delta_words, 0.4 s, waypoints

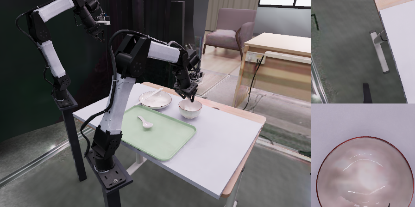R 155 473 894, 29 92 26, 68 -1 -73, 42. L -325 277 1256, 37 90 24, 57 -2 -82, 92. Camera 578, 0 49 87, 100 0 0

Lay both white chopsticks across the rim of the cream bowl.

R left 145 up 22 away 106 tipaway 5 ccw 8 tipright 4 open 5 L right 0
